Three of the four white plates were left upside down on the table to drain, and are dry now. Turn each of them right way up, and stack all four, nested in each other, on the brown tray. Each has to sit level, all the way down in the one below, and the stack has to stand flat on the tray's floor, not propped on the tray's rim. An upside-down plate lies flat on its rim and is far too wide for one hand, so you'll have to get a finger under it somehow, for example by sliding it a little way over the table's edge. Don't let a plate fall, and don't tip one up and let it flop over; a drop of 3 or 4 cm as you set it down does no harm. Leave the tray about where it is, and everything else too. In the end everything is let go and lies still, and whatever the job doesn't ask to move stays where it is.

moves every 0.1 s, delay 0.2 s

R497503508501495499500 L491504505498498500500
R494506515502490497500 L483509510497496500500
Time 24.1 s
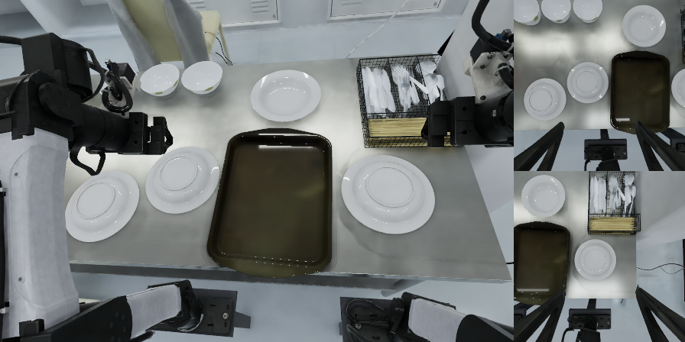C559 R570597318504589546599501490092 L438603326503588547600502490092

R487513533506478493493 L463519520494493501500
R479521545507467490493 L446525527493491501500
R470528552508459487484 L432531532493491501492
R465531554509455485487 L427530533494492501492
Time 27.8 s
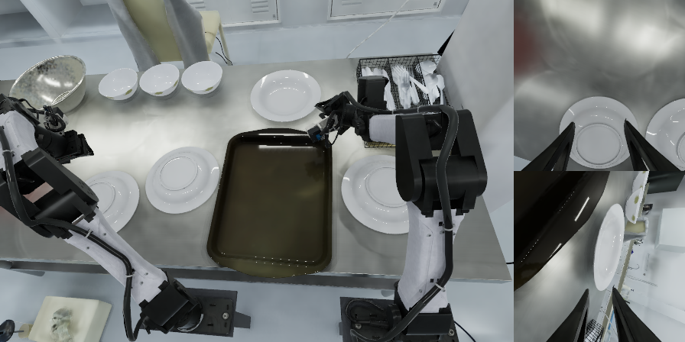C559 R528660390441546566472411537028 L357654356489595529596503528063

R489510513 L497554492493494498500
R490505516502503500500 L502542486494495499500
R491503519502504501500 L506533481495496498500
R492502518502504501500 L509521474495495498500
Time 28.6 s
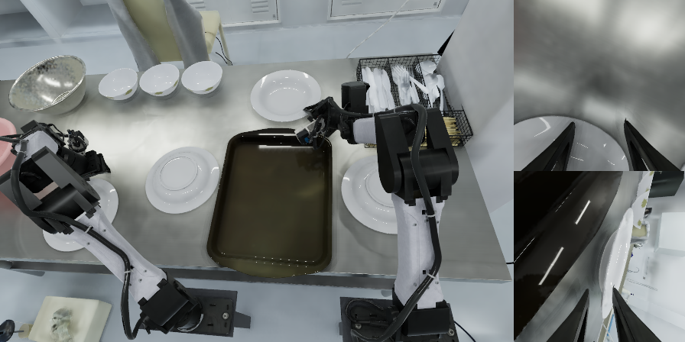C559 R520668395440546565471411535028 L357676354492597523595501531063

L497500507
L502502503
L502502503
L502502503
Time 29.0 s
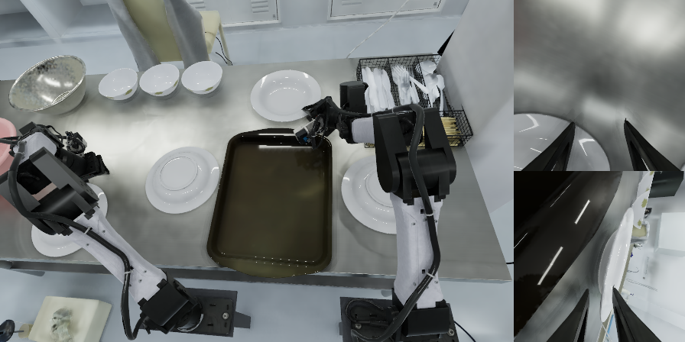C559 R519668396440545565471411535028 L356676353492597523595501533063

R501500501500501500472 L501500505
R501499503500502500472 L501498507
R502500505500503500492 L499486511
R504506504497505499495 L498475513
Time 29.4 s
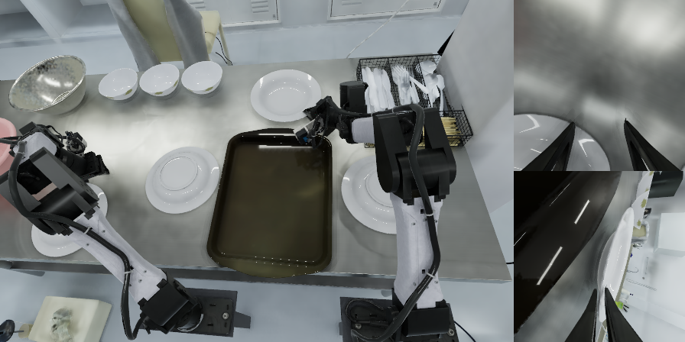C559 R519668396439545565471411535008 L356676353491597523595501533063

R504506504498505499495 L493461512501498501500
R504507504498505499495 L491454510502496502500
R505509503497505498495 L477459495504486505500
R505509503497505498495 L463468482505475507500
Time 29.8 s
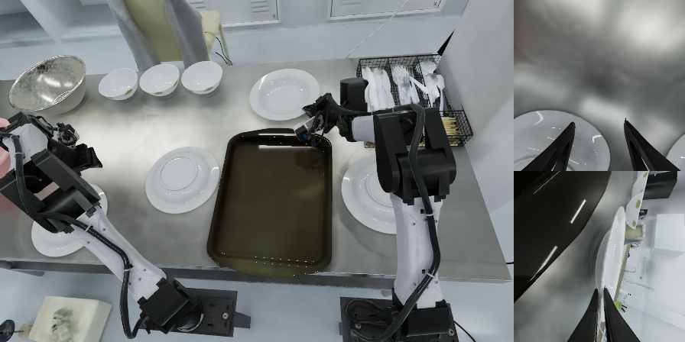C559 R519666397438543566472410532006 L354669355492597522595500533063

R504509503498505498495 L448478461506462508500
R505509502498505498495 L433474446508453511500
R505510502497505498495 L436473435509450512500
R505510502498504498495 L443470434510450512500
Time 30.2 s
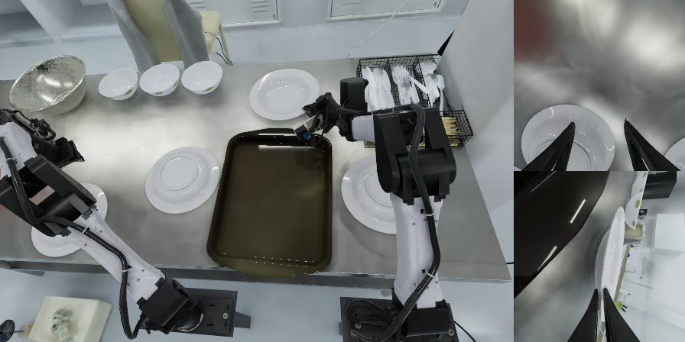C559 R519665397438543566473410533005 L341661354481594527585503552063

R505509502498504498495 L462471448509459510500
R506510501498504498495 L475475460507468508500
R506510501498503498495 L491480476504480505500
R506510500498503498495 L499483485502488503500
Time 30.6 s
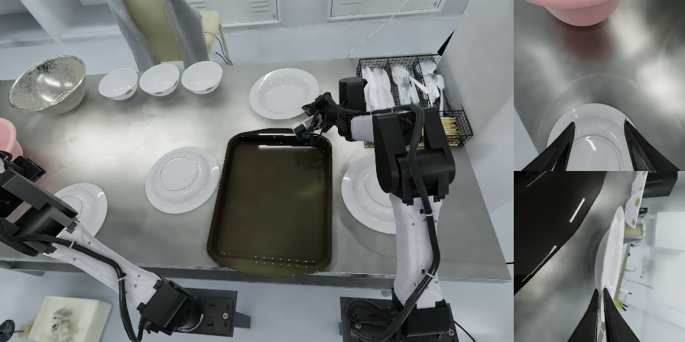C559 R518665398439543566473410533005 L321658341461589524557503582063

R506509500498502498495 L502483490500492503500
R506509500498502498495 L501481491500494503500
R506509500499502498495 L501480492500495503500
R506509501499502498495 L501481492500496503500
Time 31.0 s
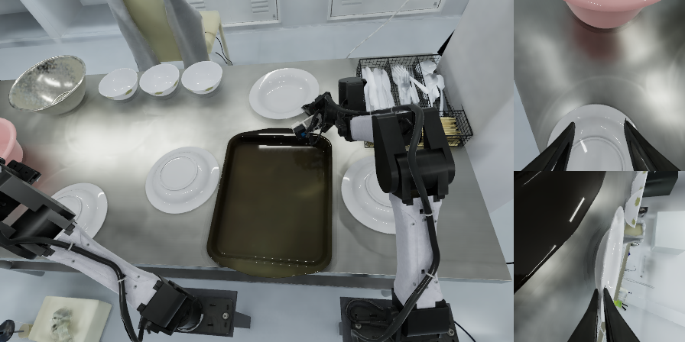C559 R518665398439543567473410533005 L318658337457588521545501589063

R506509500499502498495 L502483493500496503500
R506509500499502498495 L502489495500497502500
R506509500498502498495 L501497497
R506509500498502498495 L500504499
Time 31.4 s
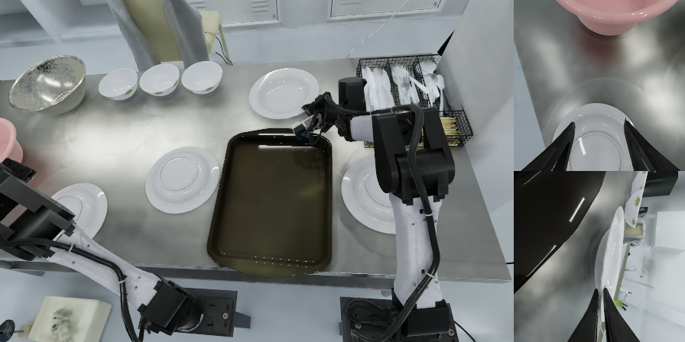C559 R518665398439543567473410533005 L318653336453586520542502591063

R506509500499502498495 L500505500
R506509501499502498495 L500504501
R506509500499502498495 L500504501
R505509500499502498495 L500504501
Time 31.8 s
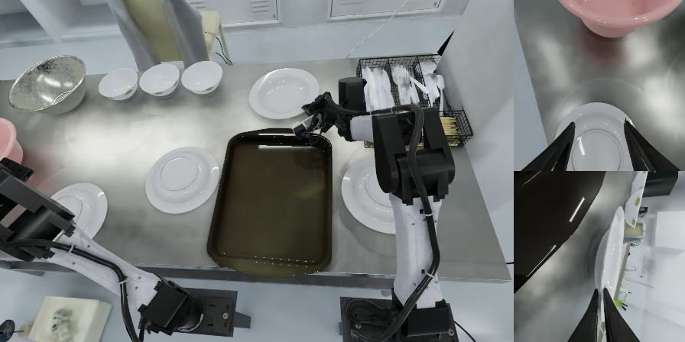C559 R518665398439543567473410533005 L318652335453586519540502591063

R505508500499502498495 L500503501
R505509500499502498495 L500503501
R505509500499502498495 L500503501
R506509500499502498495 L500503501
R506509500498502498495 L500503501
R504508499 L500503500
R503508499 L500502500
R504508499 L500503500
R504508499 L500502500
R504508499 L500502500
R504508499 L500502500
R504503499 L499510500499500498500
R503498499 L498518500
R503486499499501499496 L495536499498500495500
R504474499 L494553498497499493500
R504458498503501502496 L496560497497499493500
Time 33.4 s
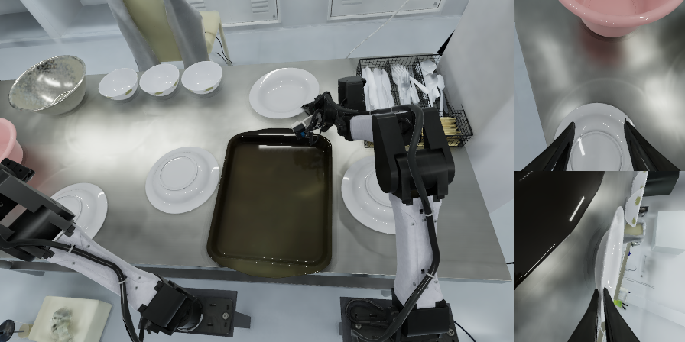C559 R518665398439543567473410534005 L318653336452586519540502591063

R502444497508500506496 L498554497499499495500
R498435485510498509496 L505538496499499497500
R494426474511497511496 L510528495
R487425454510494510496 L518518492499499496500
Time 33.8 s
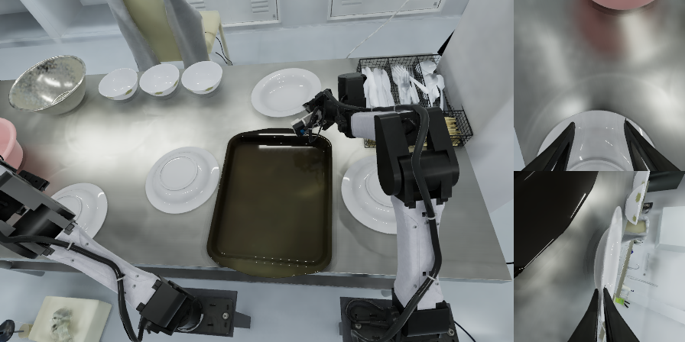C559 R519662397443546568473411537005 L316670335456589516540503592063

R481425439509491509497 L523507492500499496500
R477426429510489509497 L531498489499499494500
R471426426512487509497 L540499488498500491500
R470431427513486510497 L549500486497500488500
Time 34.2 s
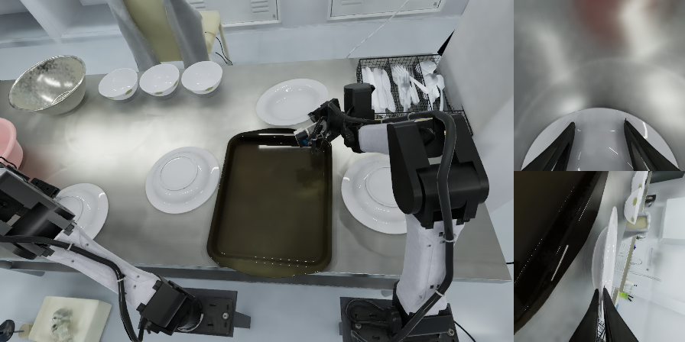C559 R521658382446548570476412541004 L321676332458590514539504592062

R473436431513486510497 L556501484496500486500
R477442437513487510497 L561501483496500485500
R479446441513487510497 L563502485496501484500
R479449445514487511497 L560502488497501486500
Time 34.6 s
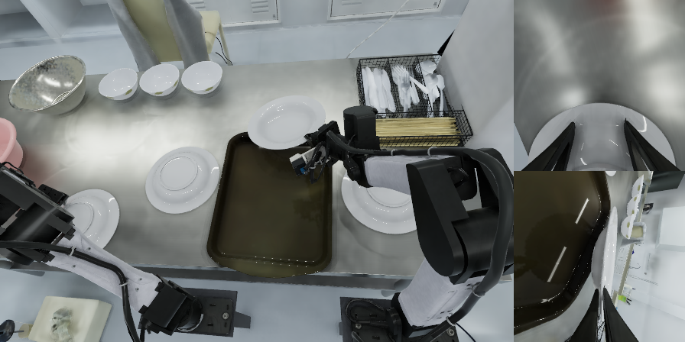C559 R517652358443548567474412540004 L334675325467594509538504593062

R480451448514487511497 L554502491498501488500
R480457454513487511497 L548502492499501490500
R481462459513487511497 L543502494500501492500
R482472471512488510497 L535502496500501494500
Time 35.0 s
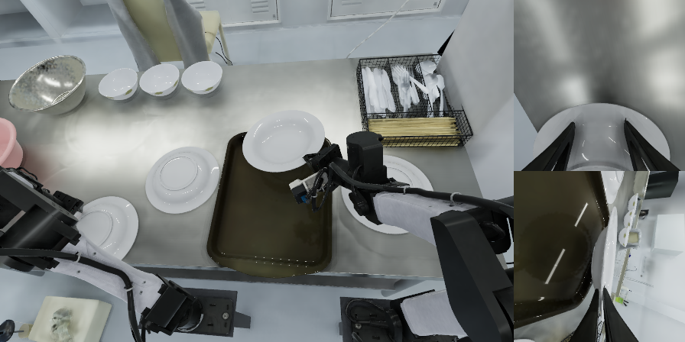C559 R515650341441545567473411537004 L350675318479598504538504592062

R483481479511489510497 L530502498500501495500
R483487488510489509497 L522501500500501496500
R483495491507489509497 L517501502500501496500
R484495491506489508497 L509496504501501497500
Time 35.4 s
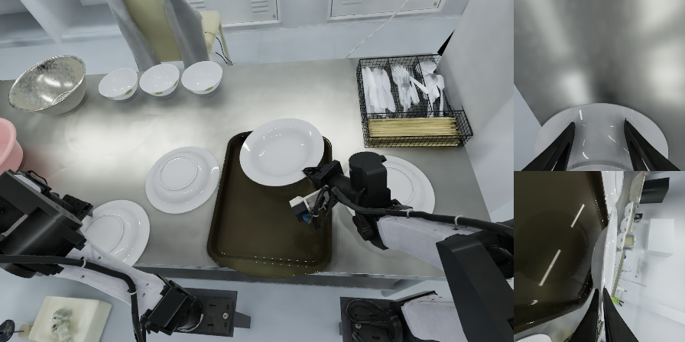C559 R514652334439540568474408531004 L358675315482598503538504592062

R483488491506489508497 L504490506501501497500
R483477493507489508497 L498475509
R482470495508489509497 L492461511
R482467495509489509497 L486448514505501505500
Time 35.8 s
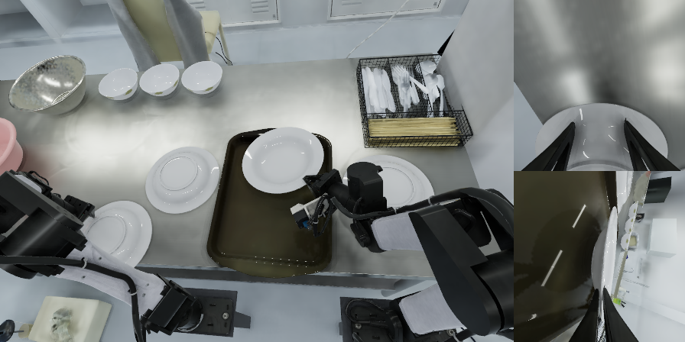C559 R514660333439542567474409533004 L360674314486599501538504592062

R482468495509489509497 L487443513506501508500
R482468495509489509497 L492447511506501508500
R482468494508489509497 L492449510506501510500
R483473493506489508497 L493461509505501508500
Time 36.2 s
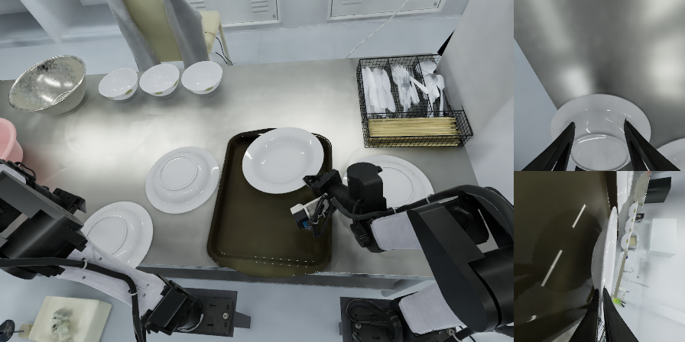C559 R514660333439541568474409532004 L359664315487599501538504592062

R485476493505490507497 L496473508504501506500
R488481494504491505497 L497480508504501505500
R491488495502493504497 L497480508504501504500
R493492497501495503497 L497481508504501504500
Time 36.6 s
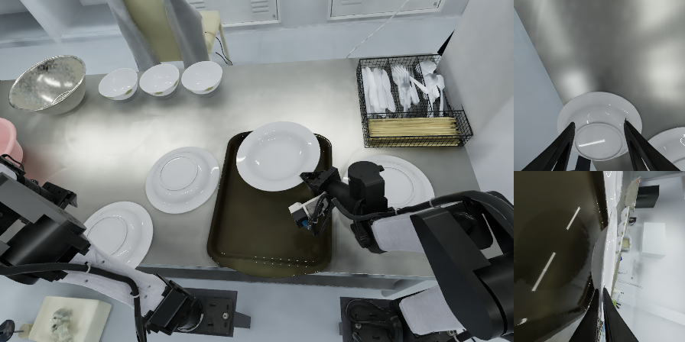C559 R512656333435536567477407527004 L358658315483599503538503592062

R496496499501497501497 L497481508504501504500
R498496501 L497482507503501504500
R499496503 L499487505502501503500
R500497503 L500494503
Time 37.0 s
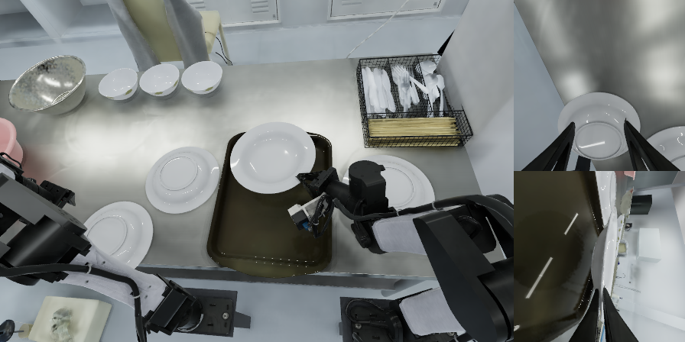C559 R510654331430533563478406525004 L358656316482598504538503592062

R500499502
hold
hold
hold
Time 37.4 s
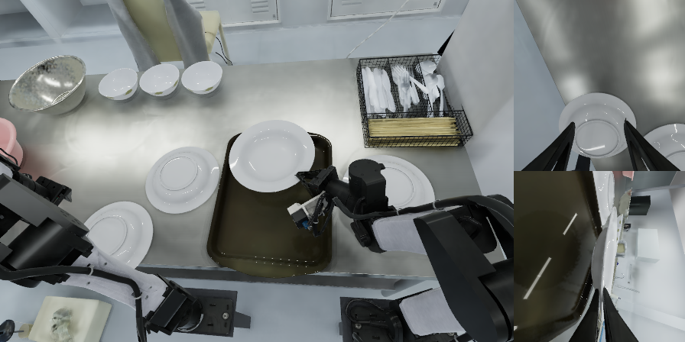C559 R510653332429532563478405523004 L357653317479598506539502592062

hold
hold
hold
L500502500
L500502500
hold
L500502500
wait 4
L500502500
R500503500 L502503496501496497500
R499507500 L504504491503491494500
R497515501 L508507482506480487500
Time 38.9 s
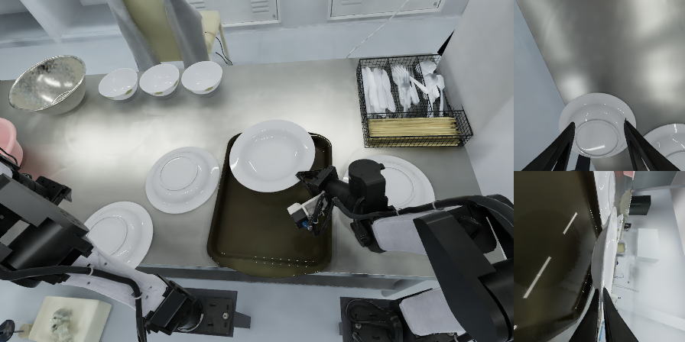C559 R510653332430532564478405523004 L357653317479598506539502592062

R496526500 L511509475509470482500
R497532498496501499497 L511509469511461478500
R499531497495501499497 L513510470512457476500
R501526495495501499497 L515510472512455474507
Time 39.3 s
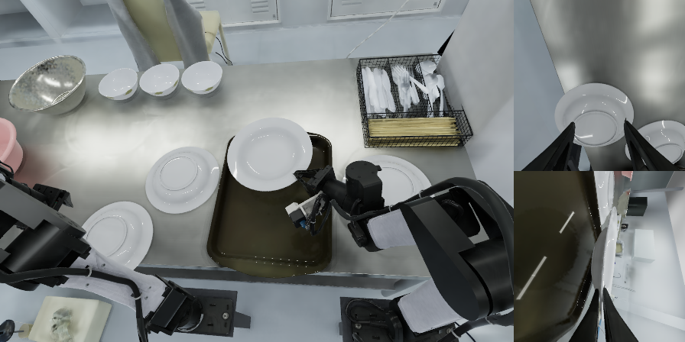C559 R508655334429529564479404519004 L361653312491599507521495598062

R503522494495501499497 L516509474512454473507
R503516494495501500514 L517508475512453472506
R503514493495501500512 L518507476511453471500
R503514493494501499508 L519507477511453470500
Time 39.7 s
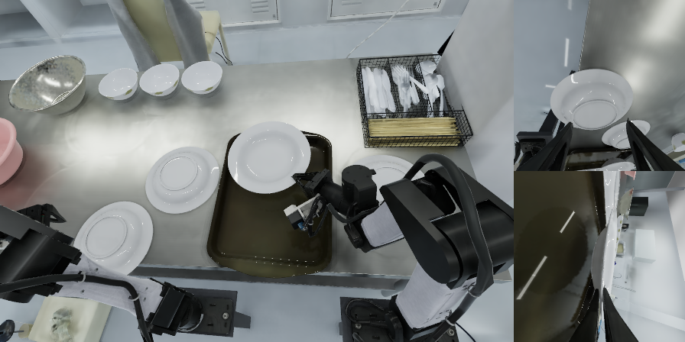C559 R507659334429529565478404519005 L362653303510598516474487596069

R503516492493501499500 L520507478510454469500
R505516491493501499500 L521507479510454467500
R507515489494501499500 L521506480510454466500
R515515484494501499500 L520506481510454466500
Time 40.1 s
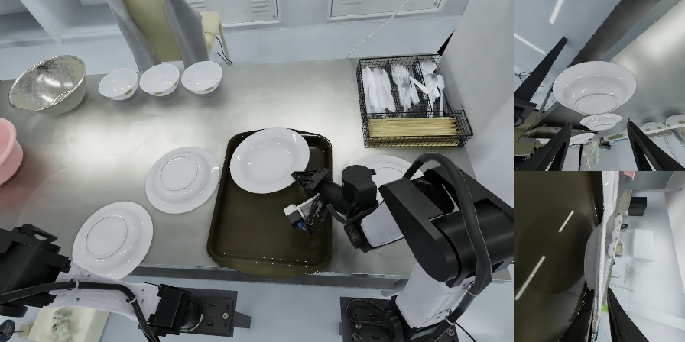C559 R507659335429528565479404518015 L363652295523592531435491576071

R521513479494501499500 L519506482510455466500
R528507474496500499511 L518506484510456465500
R533499472498499500511 L517506485510456464500
R532493470498498500512 L517506487511457462500
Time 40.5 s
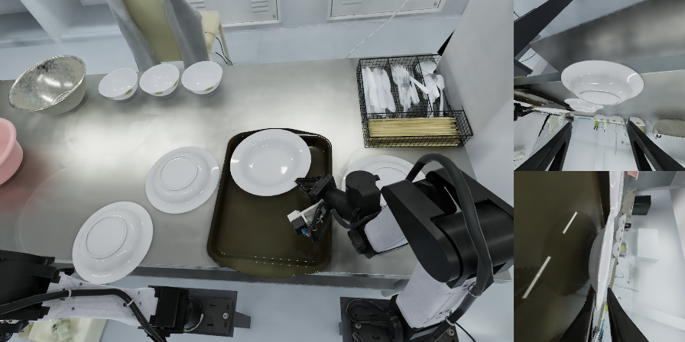C559 R509662331430531564478405522015 L365652286531581550408511539071

R528489469498497500507 L516506487511457461500
R521475484496500502500 L515508489512458461500
R518468497494503505500 L515509490513459460500
R517463519486511508500 L515509491513461460500
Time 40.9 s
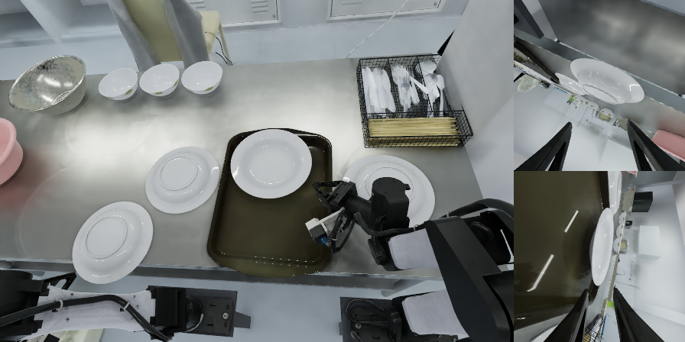C559 R521657323432533565479406525031 L368654278530564571411546496071

R518462535478519510500 L514509492514462460500
R521476539469526510510 L513508494514465462500
R526488539464532509510 L512508495514466462500
R530501535461535506511 L511507495515469464500
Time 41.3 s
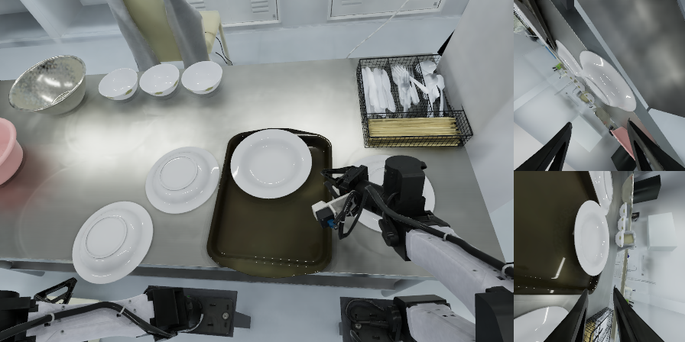C559 R525646328436541565487411544033 L371658272520548586440575472071

R532509532459537504507 L510508495515471466500
R533512528459539502509 L507513497516476471500
R533512525460540501506 L505517500517481476500
R533512521461540500509 L503524504517487483500
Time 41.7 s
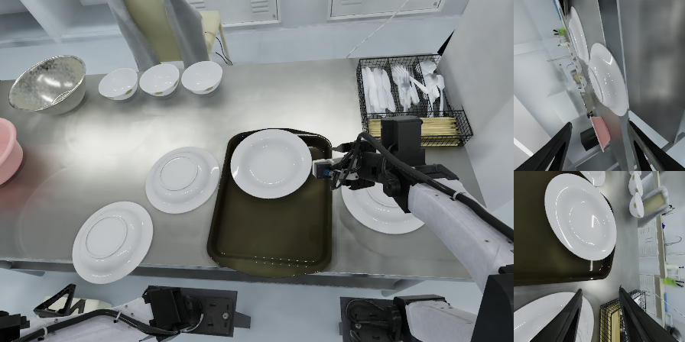C559 R530643336450562560507433574046 L373661268508536593472590468071

R533512518462541498507 L502528506518491489500
R532512514464541497506 L502524507515494494500
R532512513466541495500 L500518504510495500500
R527511509474534495500 L498507501505495503500
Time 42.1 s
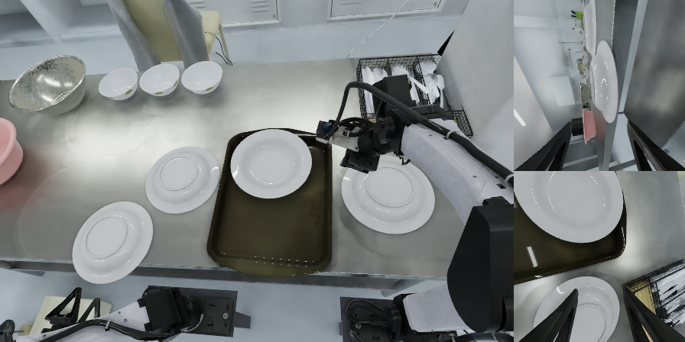C559 R538644342472589537540476588059 L375671269503518598498598482071

R523510508481527496500 L498502500503496502500
R517508503488518497500 L499500500503496501500
R512508502493512498500 L500500500503497500500
R509508499495508499500 L501500500503497499500
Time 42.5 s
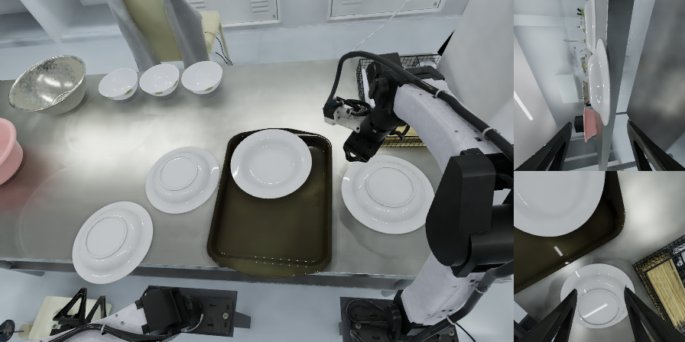C559 R543645345483597519563496578060 L375674270501514599497599487071

R508509498496505499500 L501500500502497499500
R507509497496504500500 L501500500502497499500
R507509497496504500500 L502500500502498498500
R506508497496503500500 L503500501
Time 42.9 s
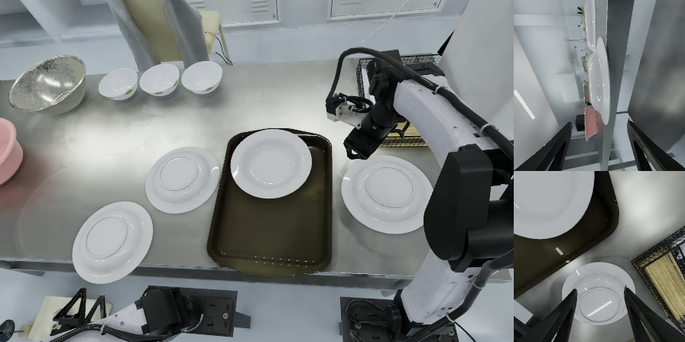C559 R544645346486597517568497573060 L374674270499512599496599488071

R504506497497502500500 L503500501
R501503499 L503499501
L502500501
hold
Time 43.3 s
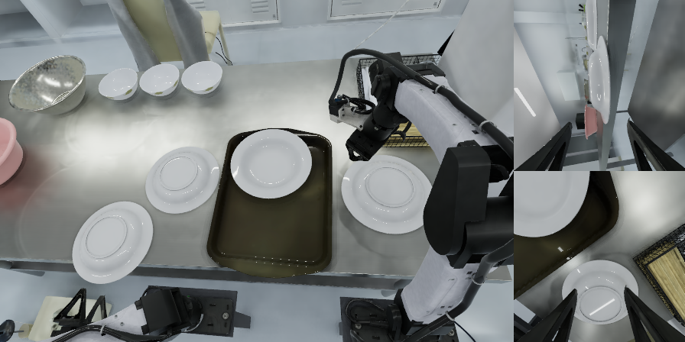C559 R546647346486598515570499571060 L375674270498511599497599489071

hold
hold
R500509500499500499500 L500502502
R499518501498500498500 L500504503501501500500
R498535502497500496500 L499508507502502500492
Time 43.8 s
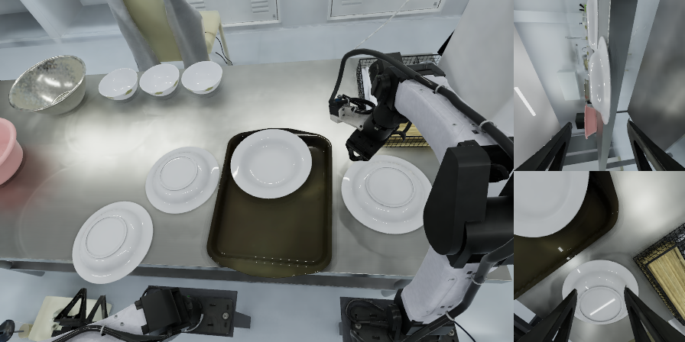C559 R546647346486598515571499571060 L375674270498511599498599489071

R497550500495500495500 L499511510503502501492
R499553495494500495500 L497511513503502502470
R498549492495499496500 L495509516502503503474
R501533489497499498500 L494505519501502504483
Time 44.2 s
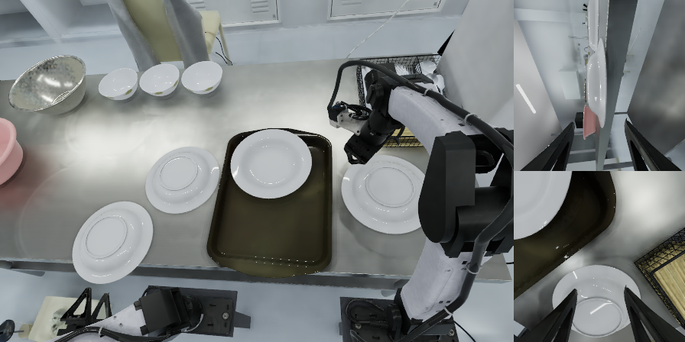C559 R547657348489599513572498570060 L376677272498507600501600493057

R505522486 L493503520500501504494
R513512483499501499500 L493502519499500504500
R518506481500502499500 L496501518
R530499479501507499500 L496499513
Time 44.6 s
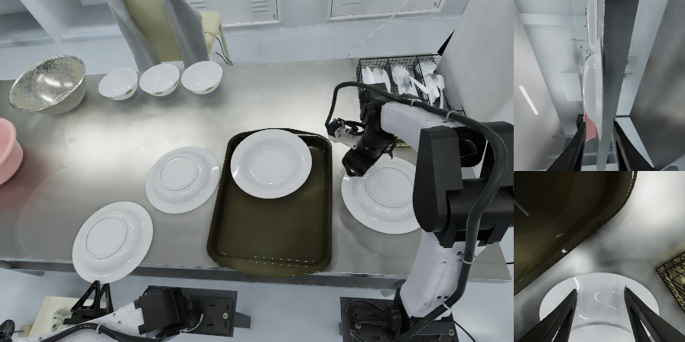C559 R548668345491599509572500569060 L376678278500505600499600495033

R538497474501511499500 L496498508
R544497466501513499500 L496498504499500501468
R547498460501513499500 L497498503499501501468
R545498453501509499500 L497498503499501501490
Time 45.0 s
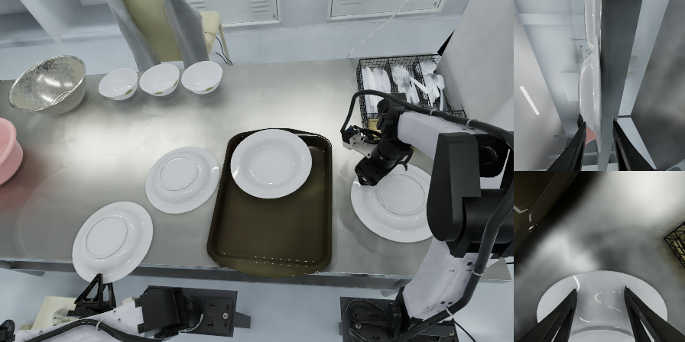C559 R557670339492599510579500562060 L376679281499505600499600495022

R541499450500506499500 L498500503498501501492
R533498452501499498500 L498500503498501501492
R528499455501495498500 L498500502498501501492
R521498462502491498500 L498500502
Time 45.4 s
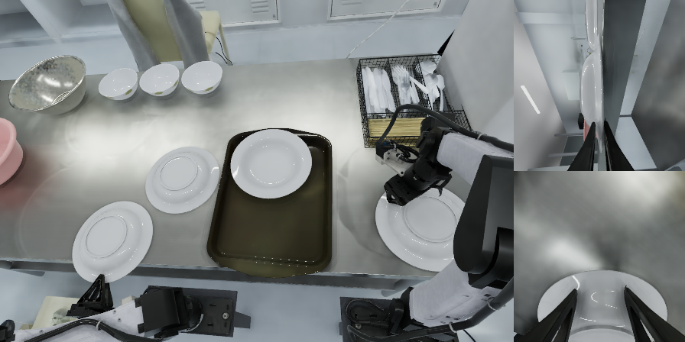C559 R570670325494599510587501549060 L375678281499504600498600496009

R517498468502490499500 L498500502
R511498475502490499500 L498500501
R508498479501491499500 L498500501
R503498486501492500500 L498500501
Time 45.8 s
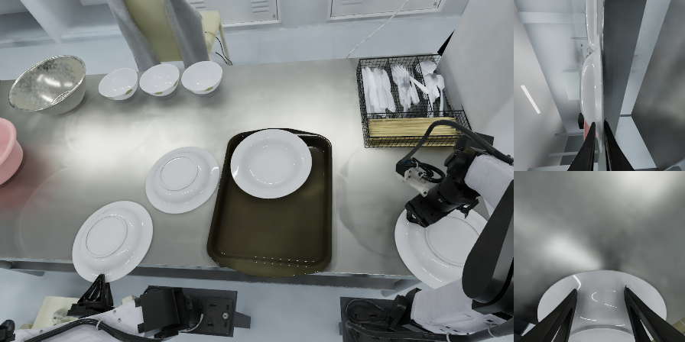C559 R579669312495599511587500549060 L375678282498504600498600496009

R500498491501493500500 L498500501
R495494497501495500500 L498500501
R491490502501496500500 L498500501
R489475507503496500500 L498500501
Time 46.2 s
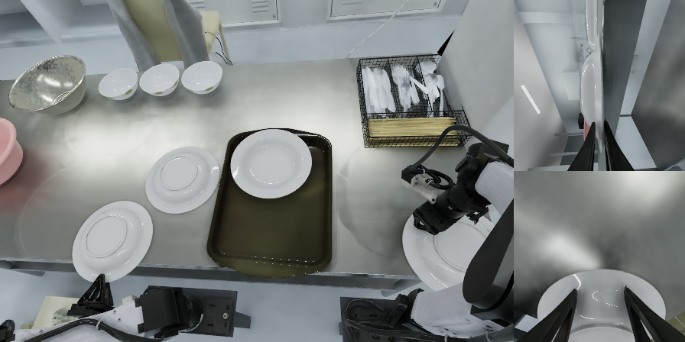C559 R582669308494599510585499552060 L375678282498504600498600496009

R490462513504497499500 L498500501
R493447517508498500500 L498500501
R495441516510499501500 L498500501
R495450512511499502500 L498500501
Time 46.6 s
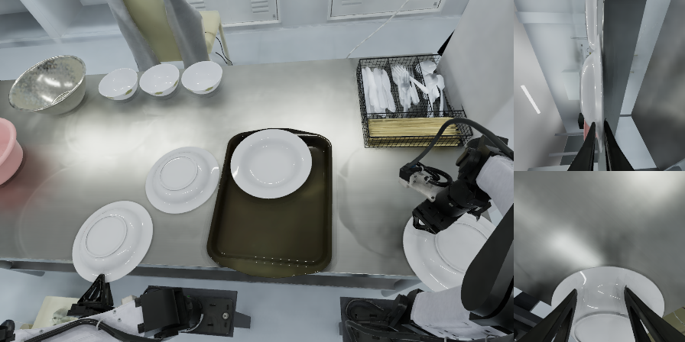C559 R580663307492599507584503554060 L375678282498504600498600496009

R495460510511499502500 L498500501
R495476507508498502500 L498500501
R496485506506498502500 L498499501
R497490505505498501500 L498500501
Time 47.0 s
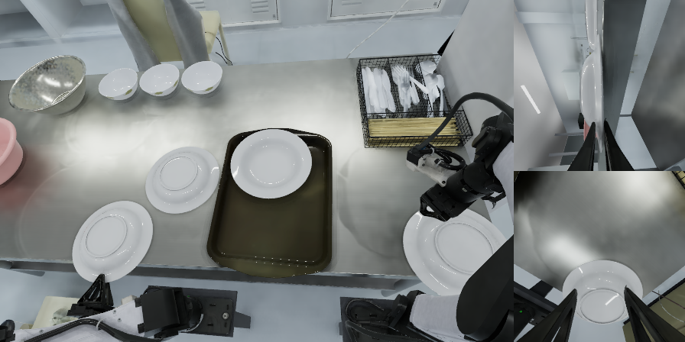C559 R579650310492599512584500554060 L375678282498504600498600496009

R497491504505498501500 L498500501
R497491504505498501500 L498499501
R497491504505498501500 L498500501
R498492504504498500500 L498500501
